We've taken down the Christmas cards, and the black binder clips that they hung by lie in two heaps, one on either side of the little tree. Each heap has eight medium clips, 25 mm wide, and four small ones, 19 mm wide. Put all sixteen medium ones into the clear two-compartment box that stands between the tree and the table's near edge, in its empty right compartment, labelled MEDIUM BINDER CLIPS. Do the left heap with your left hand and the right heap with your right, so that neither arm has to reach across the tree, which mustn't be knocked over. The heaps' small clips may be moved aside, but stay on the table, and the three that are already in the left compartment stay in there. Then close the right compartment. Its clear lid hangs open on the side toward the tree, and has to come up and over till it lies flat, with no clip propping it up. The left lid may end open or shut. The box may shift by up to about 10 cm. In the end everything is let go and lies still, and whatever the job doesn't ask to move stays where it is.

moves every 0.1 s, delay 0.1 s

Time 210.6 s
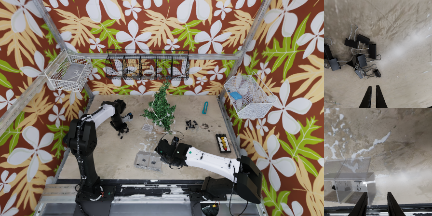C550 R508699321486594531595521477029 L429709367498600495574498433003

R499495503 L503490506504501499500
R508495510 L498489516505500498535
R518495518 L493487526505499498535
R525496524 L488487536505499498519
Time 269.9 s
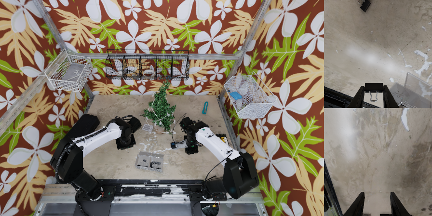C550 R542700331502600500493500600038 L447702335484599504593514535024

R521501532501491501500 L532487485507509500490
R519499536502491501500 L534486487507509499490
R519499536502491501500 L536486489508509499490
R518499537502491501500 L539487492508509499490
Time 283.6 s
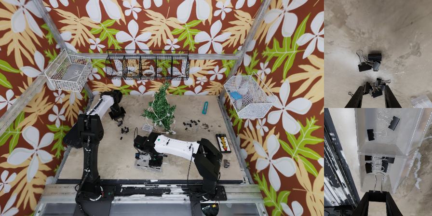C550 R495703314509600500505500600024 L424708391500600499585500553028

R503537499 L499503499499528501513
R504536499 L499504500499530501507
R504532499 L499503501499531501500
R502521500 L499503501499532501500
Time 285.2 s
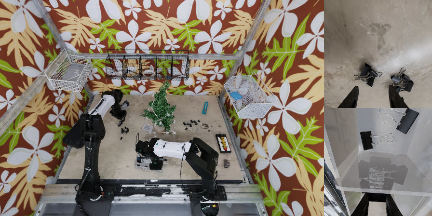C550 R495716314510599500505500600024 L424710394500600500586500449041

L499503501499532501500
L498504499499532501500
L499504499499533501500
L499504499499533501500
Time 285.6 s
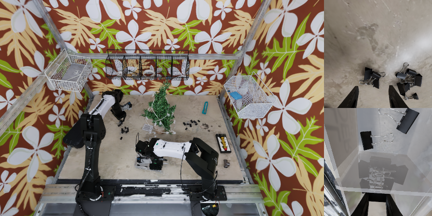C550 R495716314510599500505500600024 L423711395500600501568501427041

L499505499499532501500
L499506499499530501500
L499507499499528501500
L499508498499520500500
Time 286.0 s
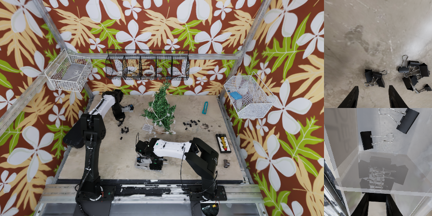C550 R495716314510599500505500600024 L423711395500600501545501411041

L499509498498513500500
L499510496498508500500
L500510496498505500500
L499510496498504500500
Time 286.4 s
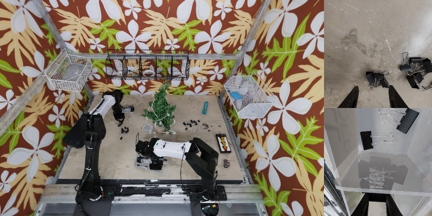C550 R495716314510599500505500600024 L423712396500600502534502406041

L499509496498503500500
L499510496498503500500
L499510495498502500500
L499510495497502500500
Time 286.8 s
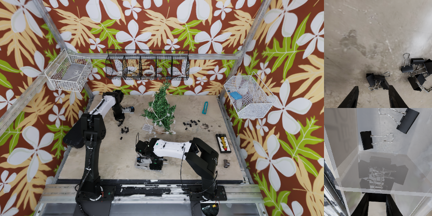C550 R495716314510599500505500600024 L423713396500600502533502406041

L499510495498502500500
L499509496498502500500
L499510496498502500500
L499509496
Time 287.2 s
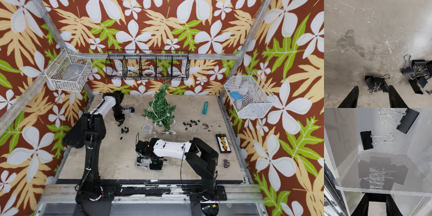C550 R495716314510599500505500600024 L423714396500600502533502406041

L499510495498502500500
L499511495497502500500
L499510495497502500500
L499510496498502500500
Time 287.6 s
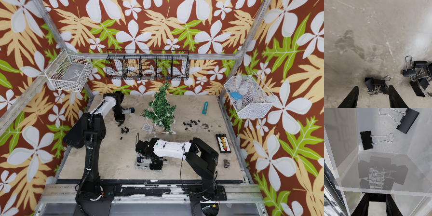C550 R495716314510599500505500600024 L423716396500600502533502406041

L499509496
L499509496
L499509495
L499509495
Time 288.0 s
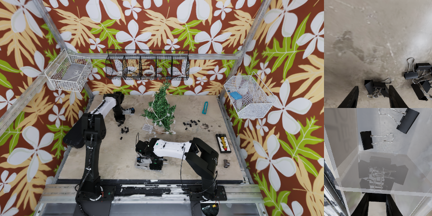C550 R495716314510599500505500600024 L423717396500600502533502406041

L499510495498502500500
L499508495498502500500
L499506495498502500500
L499506495498502500500
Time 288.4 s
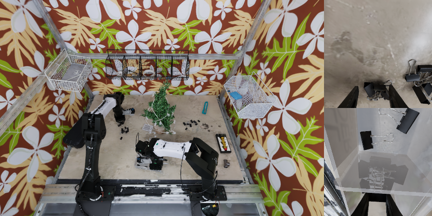C550 R495716314510599500505500600024 L423718396500600502533502406041

L499506495498502500500
L499506494498502500500
L499504495
L500501498
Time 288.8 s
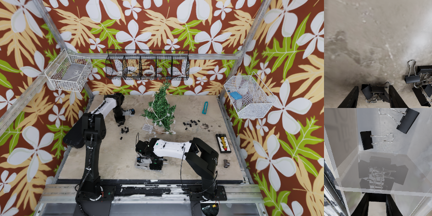C550 R495716314510599500505500600024 L423719395499600500532501405041

hold
hold
hold
hold
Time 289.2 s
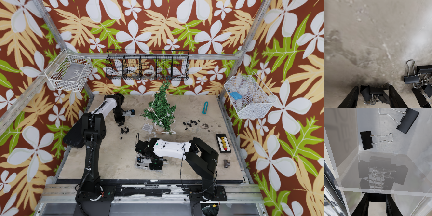C550 R495716314510599500505500600024 L423720394499600500531500405041

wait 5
R500500500500499500514 L500499501500500500467
R500500500500499500505 L500499500500500500467
L500499500500500500484
L500501499499500500490
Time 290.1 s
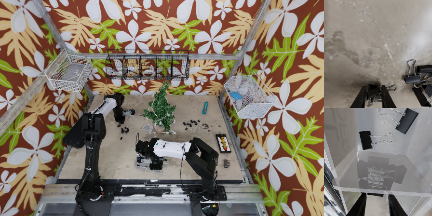C550 R495716314510599500504500600031 L423719395499600500531501405019

L500501499499500500490
L500500499499500500490
hold
R495491499 L500493496
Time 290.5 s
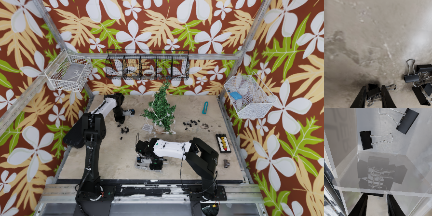C550 R495716314510599500504500600029 L423719395499600500531500405019

R490482499 L500485494
R490469500 L509481504
R492459499 L519477515
R503458497500505500500 L528485526504500499490
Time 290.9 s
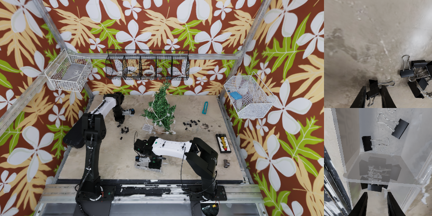C550 R493712315510600500503500600029 L423715396499600500531501405019

R512459496500509500500 L534502521502500499490
R512465496500510501500 L529513508498499500490
R520470497501516502500 L520521501496499500490
R528477498501521502500 L510524498496498501490
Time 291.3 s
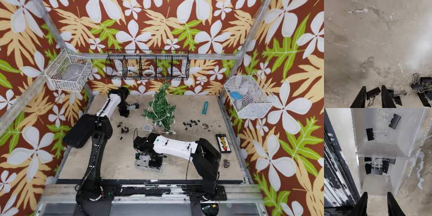C550 R495703314511599499508500600029 L431714405501600507530506405019

R537483498501527502500 L505524499497498501490
R542488497500529502500 L503524500497498500490
R540492496500529503510 L504518501
R539493496501529503510 L504512501
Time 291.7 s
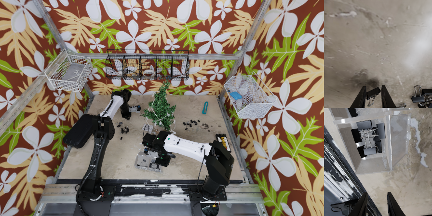C550 R507700314511599498531499595031 L433720404500600502530502405019

R537493497501529503506 L504505502501498500514
R535493499502529504500 L504504503501498500505
R536494502501530504500 L504503502
R536495504501529503500 L504502500
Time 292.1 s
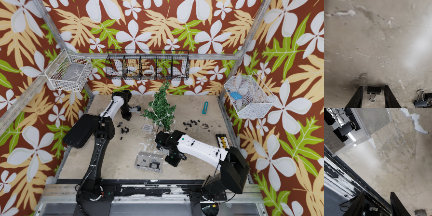C550 R521699314509600496557498582038 L433721404500600502531502405026

R535496509501529503500 L503498500
R533497512501528502500 L503494500501499500500
R531498517501527502500 L503491500
R528498521502526502500 L503489499502500500500
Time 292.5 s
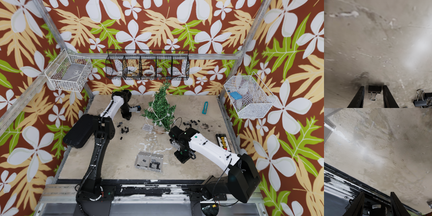C550 R533699318506600494579499561038 L433720405500600503531503405024

R523499526502526502500 L503486500503497499500
R519499530503526502500 L503483500503494499500
R514500537503526502500 L503476502504486499500
R509497544505526503500 L504473502505480498500
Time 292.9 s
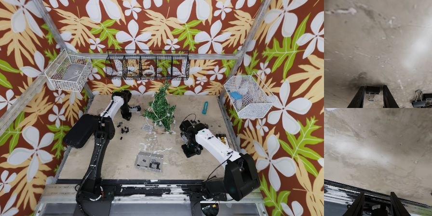C550 R543701325506599491593498537038 L433721404500600502534502406024

R505496549507527503500 L504469502506475498511
R504496549507527503500 L504469502506472497511
R503497549506528502500 L503467502506471497507
R503497550506528502500 L502467502506470497500
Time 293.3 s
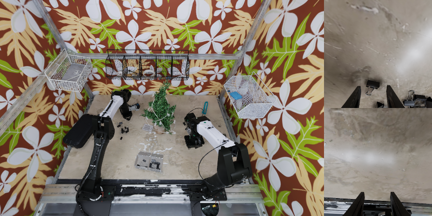C550 R546702338503600491599498511038 L433718404500600503554502416034

R502497550506529501500 L501469501505470497500
R502496549506529501500 L499469499504470497500
R501496549506530501500 L497470498503470497500
R501497548506530501500 L494470498503470498500
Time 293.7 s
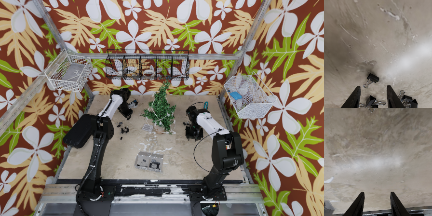C550 R548703352502600492599497484038 L433715403500600503575502434035

R499498548505531501500 L491470498503469498500
R498499547505531501500 L489471498504469498500
R496499547504531500500 L488473498503469498500
R495499544503531500500 L489475497502469499500
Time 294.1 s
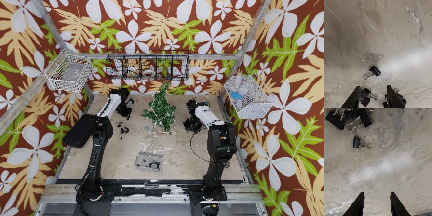C550 R547705366500600495591498458038 L431713402499600501590501457035

R494498543503532500500 L489479498502470499500
R493499540502532500500 L489480497502470499500
R492500539501532500500 L489482496501470500500
R492500536501530499500 L489482495501471500500
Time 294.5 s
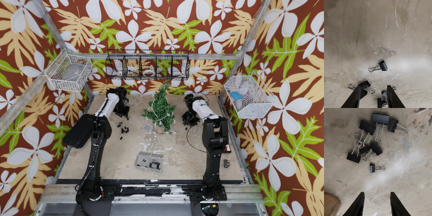C550 R545706381499600497575499434038 L428712400499600500599501484035

R495500524500524499500 L492481497502477500500
R497502516500520499500 L493481497502480500500
R497504512500518499500 L493481497502482500500
R497505514500516499500 L493481497502484500500
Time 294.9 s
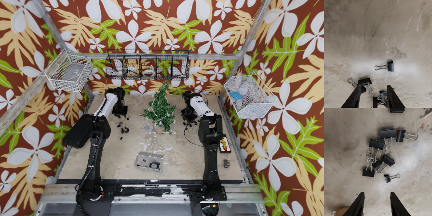C550 R544708390499600498559499419038 L425712399499600497600501506035

R496506514501514499500 L493481497502485501500
R497503510501510499500 L494481497502489501500
R498499506501507499500 L493481497502486501500
R498496505501504499500 L492482497503483501500
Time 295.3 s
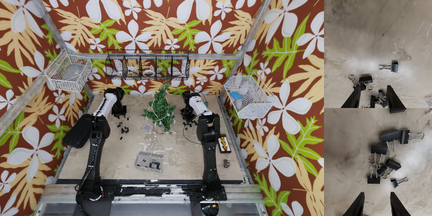C550 R544711393499600497549498413038 L424712399499600496598501519035

R498495504502503499500 L491482497504482501500
R498496503 L490483497504480501500
R498497502 L491483501506478501500
R498497502 L492484503506480501500
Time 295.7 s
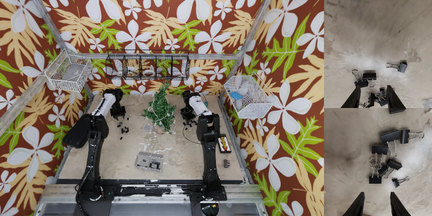C550 R544711393499600497547498412038 L422712396499600493594503534035

R499497503 L494484503506486501500
R501497503 L496483505506491501500
R501498502 L498482504506495501500
L498482504506497501500
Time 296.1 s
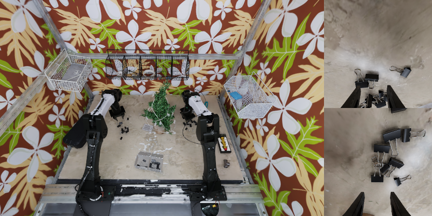C550 R543710394499600499546499411038 L421713396499600494589503546035

L498482503505498501500
L498482503505498500500
L498483503505498500500
L499489502503499500500
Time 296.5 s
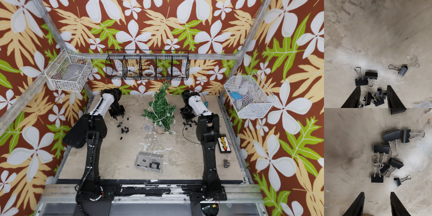C550 R543710394499600499546499411038 L421710397500600497588502547035

L499497501
L499504500
L499505500
L499505500
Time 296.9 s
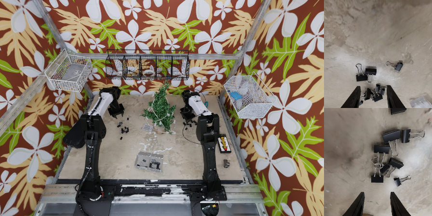C550 R543710394499600499546499411038 L421707397500600499588500548035

L499505500
L499504500
L500504500
L500504500
L500504500
L500505499
L500505499
L500505498
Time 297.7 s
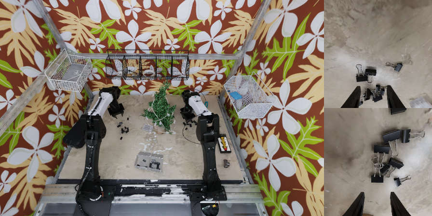C550 R543710394499600499546499411038 L421707398500600500588500548035

L500503498
hold
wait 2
L499503498500494500500
L498506498500487500500
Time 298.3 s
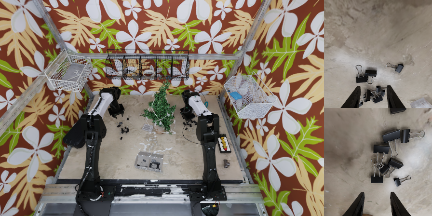C550 R543710394500600499546499411038 L421708397500600499587501548035

L498506499500485500500
L498499503502488500500
L498495505503492500500
L499495504503495500500
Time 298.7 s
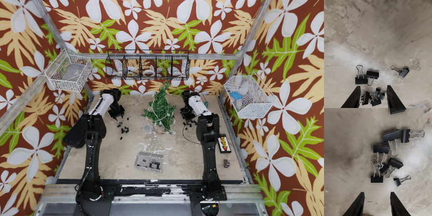C550 R543710394500600499546499411038 L421711396500600496582502557035

L499495504503497500500
L499495504503498500500
L499495503503498500500
L499495502
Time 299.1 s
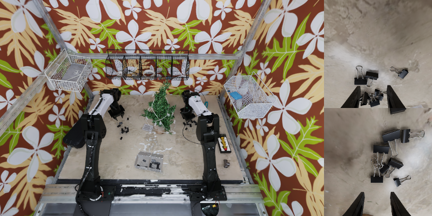C550 R543710394500600499546499411038 L421711396500600497581502559035

L499494501
L499492502
L500491502
L500491501
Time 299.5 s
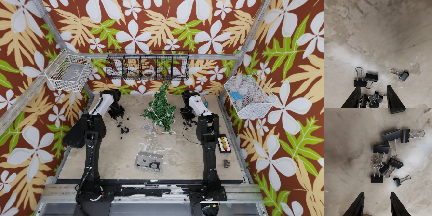C550 R543710394500600499546499411038 L421712397500600497580502560035

L500493501
L500497500
hold
hold
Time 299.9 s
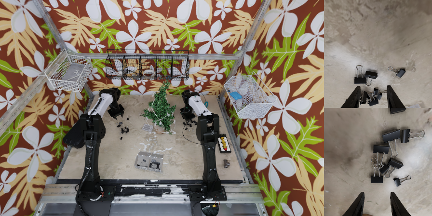C550 R543710394500600499546499411038 L421709397500600499580500560035

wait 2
R498504500500507500500 L501504496499507500506
R495509500500514500500 L501507493499514500506
R495514500500517500500 L501508492500520500500
R495517502501517500500 L502506495501524500500
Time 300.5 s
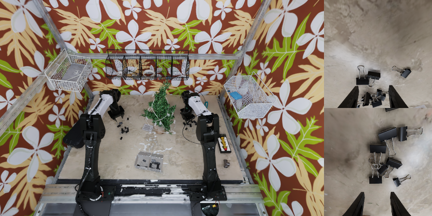C550 R543712393500600497541498409038 L420712394500600496583502556040

R497518504501512500500 L502506500503519500500
R498518505502508501500 L502508503503514500500
R498514506502504501500 L502507503503509500500
R499515504 L503507504502506500500
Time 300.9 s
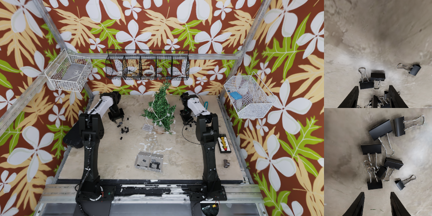C550 R542716393500600497531498405038 L420715393499600496590502543040

R498513505 L503506504502504499500
R499515503 L503505504502503499500
R499513502 L503505502501503499500
R499510502 L503506502501503500500
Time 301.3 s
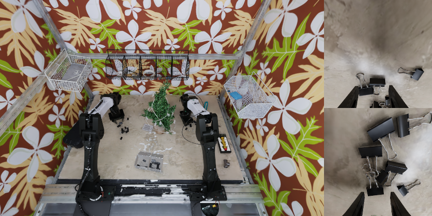C550 R542719393499600498530499405038 L420717393499600498591502541040

R499508503 L503507502
R499506503 L503509501
R499506502 L503507501
R499506501 L503505501
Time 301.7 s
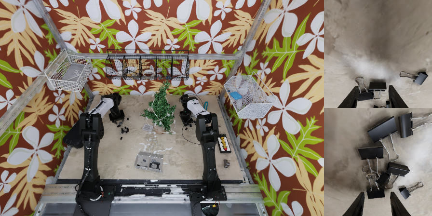C550 R542720393499600499530499405038 L420719393499600498591502541040

R499504501 L503502501
L503501501
L503501501
L503500501
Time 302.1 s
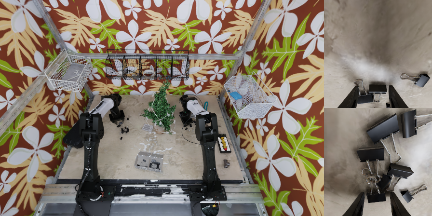C550 R542721394499600499529499404038 L420720393499600498591502541040

L503500501
L503500501
L502500501
hold
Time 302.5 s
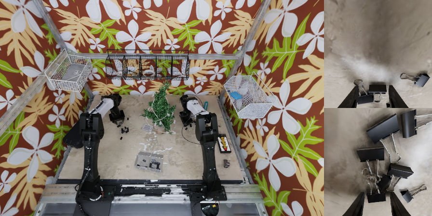C550 R542721394499600499529499404038 L420720393499600498592502539040

R500500500500500500474 L501500501500500499471
R500499500500500500474 L501500501500500499471
R500499500500500500486 L501500501500500499485
R500500501500500500488 L501500500500500499486
